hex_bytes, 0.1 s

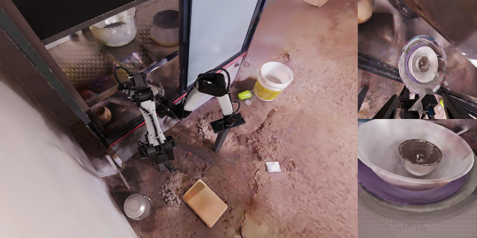R -135 1010 686, -63 48 62, 69 -3 72, 51. L -203 813 623, -26 76 60, 35 -50 79, 63. Camera 1488, 0 86 51, 100 0 0

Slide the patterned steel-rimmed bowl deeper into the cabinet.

81A81285F7F47DA7FE78D80080080080080080052F
